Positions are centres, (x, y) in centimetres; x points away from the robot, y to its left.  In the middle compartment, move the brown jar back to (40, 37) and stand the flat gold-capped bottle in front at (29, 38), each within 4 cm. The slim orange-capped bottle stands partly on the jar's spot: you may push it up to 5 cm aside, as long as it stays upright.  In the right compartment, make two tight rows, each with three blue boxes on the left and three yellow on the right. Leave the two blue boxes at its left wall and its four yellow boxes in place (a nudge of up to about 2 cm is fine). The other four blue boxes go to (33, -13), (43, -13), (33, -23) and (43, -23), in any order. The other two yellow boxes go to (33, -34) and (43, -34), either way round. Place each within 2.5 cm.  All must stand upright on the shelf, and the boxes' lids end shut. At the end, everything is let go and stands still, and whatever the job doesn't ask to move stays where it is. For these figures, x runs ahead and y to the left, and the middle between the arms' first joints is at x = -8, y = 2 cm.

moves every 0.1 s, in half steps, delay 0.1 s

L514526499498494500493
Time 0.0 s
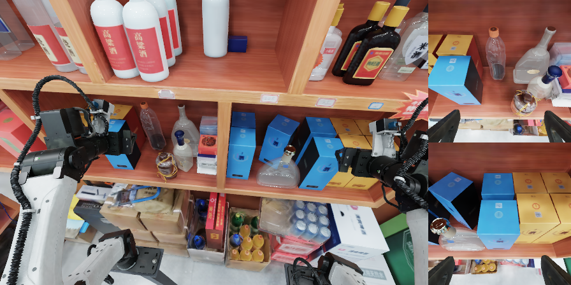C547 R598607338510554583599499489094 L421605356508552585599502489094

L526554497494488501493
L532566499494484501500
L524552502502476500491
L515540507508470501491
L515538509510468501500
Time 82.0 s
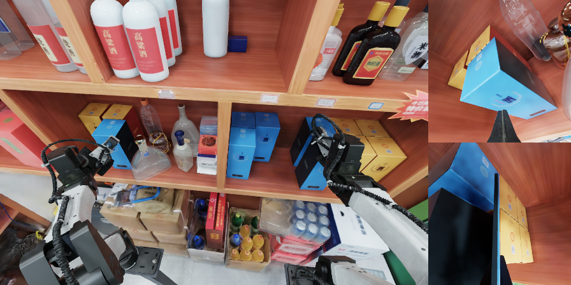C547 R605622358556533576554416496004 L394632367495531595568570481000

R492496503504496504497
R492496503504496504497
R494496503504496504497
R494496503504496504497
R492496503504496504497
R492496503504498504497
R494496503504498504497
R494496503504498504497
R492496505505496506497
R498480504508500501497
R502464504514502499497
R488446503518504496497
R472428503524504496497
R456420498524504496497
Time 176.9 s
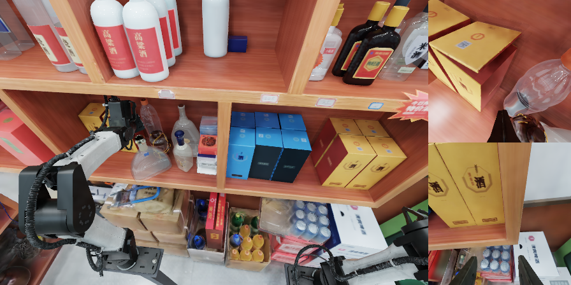C547 R655649314508535593599511487045 L408629399470550581589483543000

R486494505507496509500 L493486509
R488496503505498510500 L495488507
R488496503505498508500 L496496504
R490498503505498508500
R490498503503498508500
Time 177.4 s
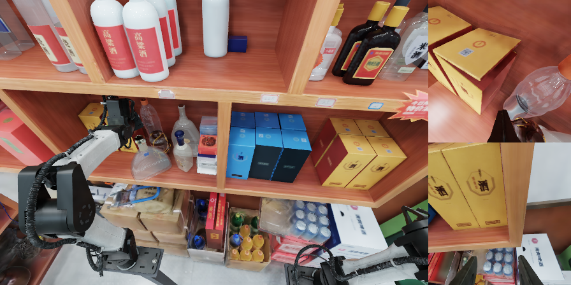C547 R655648314507534594599512488045 L407627400470549582588482543000

R492498503503498508500
R492498503503498506500
R492498503503498506500
R492500503503498506500
R492500503503498506500
R492500503503498506500 L492512521
R492498503503498506500 L486526544
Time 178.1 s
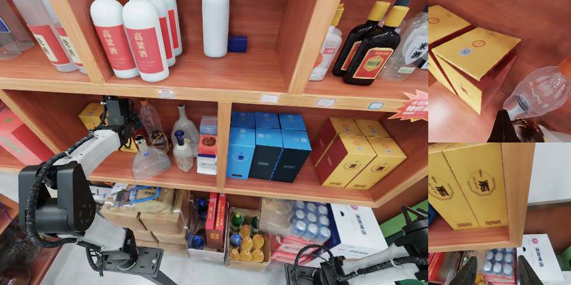C547 R655648314507534594599512488045 L407628400470549582588482543000

R492498503503500508500 L482536560
R492498503503500508500 L483532568
R492498503503500508500 L489504551510504503500
R492498503503498506500 L495480535514504503500
R492498503503498506500 L484468522515504505500
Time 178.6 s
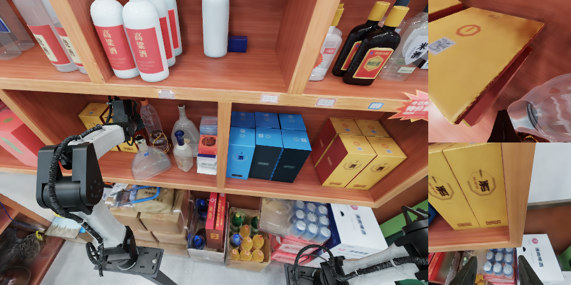C547 R655648314507534594599512488045 L403638409470554578588483545000

R492498503503500508500 L468468521513504505500
R492498503503500508500 L462470518511502505500
R492498503503500508500 L468474517508502503500
R492500503503500506500 L473464513511500507500
R492500503503500506500 L475452508515498509500
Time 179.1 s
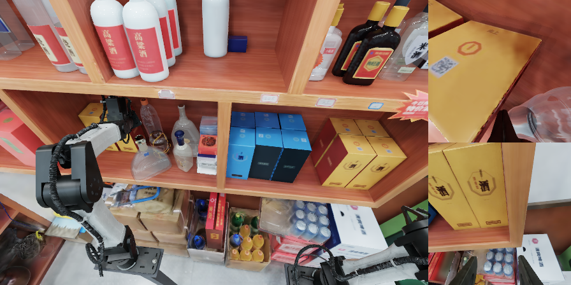C547 R654648314507534594599512488045 L401635411474553581589481541000

R492498503503498506500 L478438506519496512500
R492500503503500508500 L480422506525496514500
R492498503503500506500 L478404504534494515500
R492500503503500508500 L478386504540494516500
R492500503503500506500 L478372504546494518500
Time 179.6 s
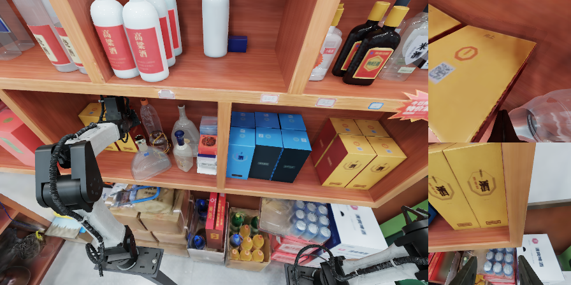C547 R654648314507534594599512488045 L400633412475550583590481539000

R492500503503500506500 L478368500550492519500
R492498503503500506500 L482388496536498537500
R492500503503500508500 L485420489517504555500
R492500503503500508500 L491452487505506552500
R492498503503500506500 L496468484500504544500
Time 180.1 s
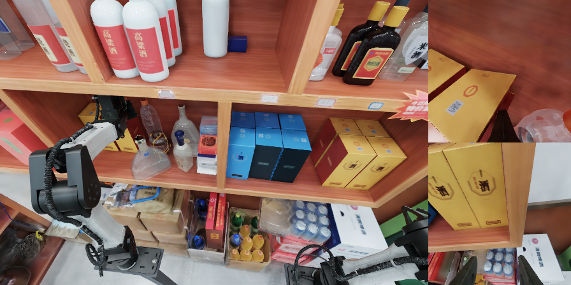C547 R654648314507534594599512488045 L399620414472534590594492533000

R492498503503500506500 L504470483498508546500
R492500503503500506500 L512470483495510555500
R492500503503500506500 L518468482492514565500
R492498503503500506500 L527466483489518571500
R492498503503500508500 L532466483489520575500
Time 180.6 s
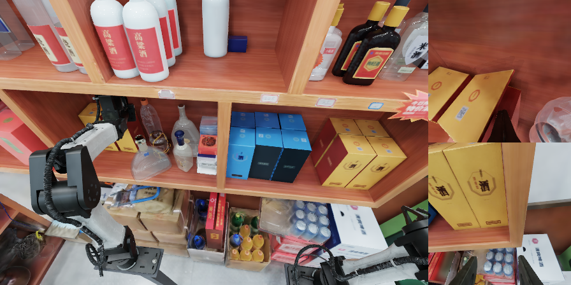C547 R654648314507534594599512488045 L399620413469534589594523524000

R492500503503500508500 L532468483487520576500
R492498503503500506500 L518472478489518569518
R492500503503500506500 L508472477492516563518
R492498503503500506500 L499474474493514557532
R492498503503500506500 L497472474493512555519
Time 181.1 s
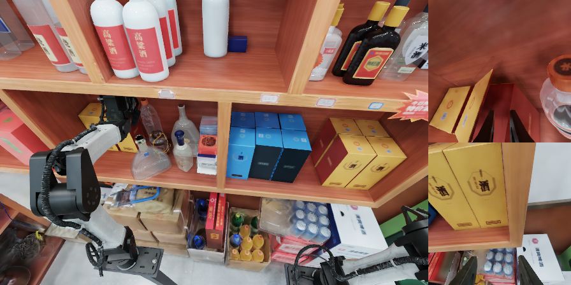C547 R654648314507534594599512488045 L403620412470534589581558506028

R492500503503500508500 L496470476495512555528
R492498503503498506500 L496470476495514553519
R492498503503500506500 L493474475495514553528
R492498503503500506500 L490472475495514553519
R492498503503500508500 L476476484500510542509
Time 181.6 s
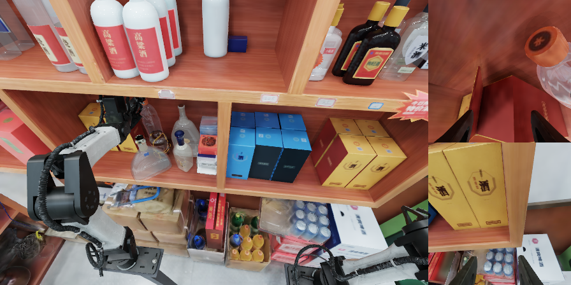C547 R654648314507534594599512488045 L402620409469534589561579491074

R492500503503500506500 L463476496503506532500
R492500503503500506500 L455482508506504520494
R492500503503500506500 L451490517507504511494
R492500503503500508500 L453496529509504507491
R492500503503500508500 L447500533507502507494
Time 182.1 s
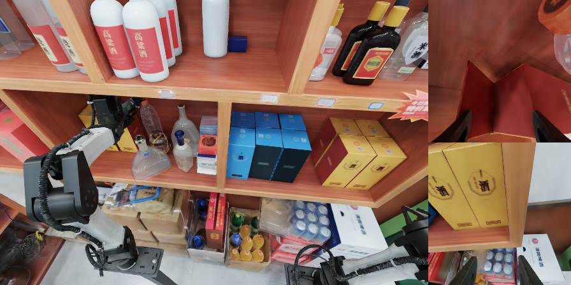C547 R654648314507534594599512488045 L393619410467531589552585489065

R492498503503498506500 L457504528507502505484
R492500503503498506500 L472506523504504504487
R492500503503498506500 L491504515504506504475
R494498503503498506500 L501502512504506504481
R494500503503500506500 L507500507506504503472
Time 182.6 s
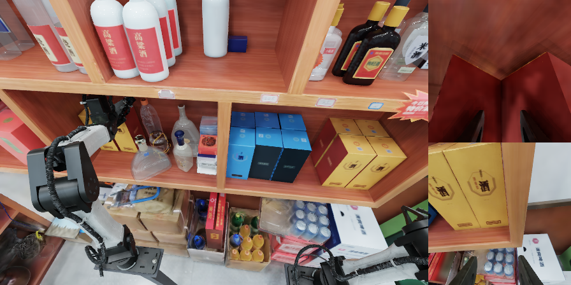C547 R654648314507534594599513488045 L386622414467532589551585489032

R494500503503500506500 L509498505508504503481
R494498503 L509496505508502503479
R494500503 L509498505506502503488
R494500503 L508502503504502504500
R494500503 L508504503
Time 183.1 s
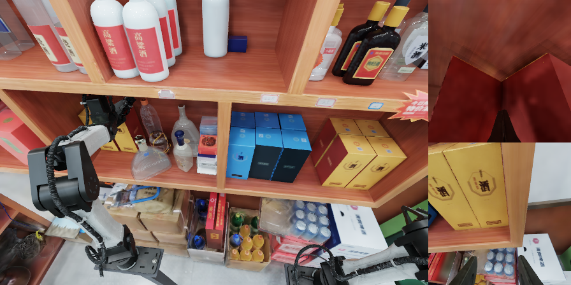C547 R654648314507534594598513488045 L386621414467530589551586490000

R494500503 L508504503
R494498503 L508504503
R494500503 L510504499
R494500503 L512506497
R494500503 L510506495
R494500503 L508504495
